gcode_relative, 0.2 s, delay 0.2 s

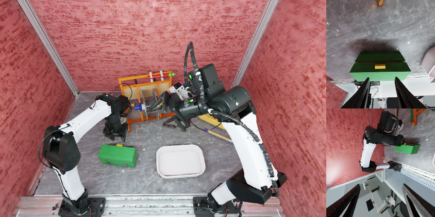R 181 -49 456, 9 85 -53, -3 -53 -85, 86. L 275 159 142, -17 1 -98, -12 -99 1, 52. Camera -131 -60 883, 63 -1 -77, -1 -100 0

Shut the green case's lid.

T1 G91 G1 X0.0 Y0.0 Z0.0 A0.0 B0.0 C0.0 S87.5
T2 G91 G1 X-0.1 Y-0.4 Z0.3 A0.0 B0.1 C0.0 S52.2
